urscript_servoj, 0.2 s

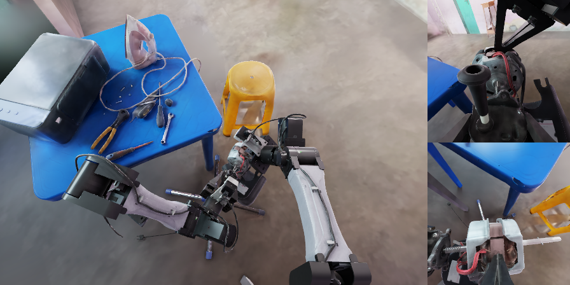R joints 35 121 105 -51 -29 -53, 356 48 129, 0 61 -79, 100 5 4, 0. L joints -73 101 44 -2 -72 -46, 252 51 94, 96 12 -25, 7 -98 -19, 56. Camera 88 -12 803, 32 23 -92, 60 -80 0
servoj([0.6171, 2.1041, 1.8407, -0.8830, -0.5122, -0.9170]) # right
rq_move(255) # right
servoj([-1.2739, 1.7573, 0.7745, -0.0298, -1.2550, -0.8015]) # left
rq_move(101) # left

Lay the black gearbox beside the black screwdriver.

servoj([0.6138, 2.1438, 1.8190, -0.8848, -0.4746, -0.9159]) # right
servoj([-1.3120, 1.7278, 0.8011, -0.2480, -1.2950, -0.9786]) # left
rq_move(215) # left
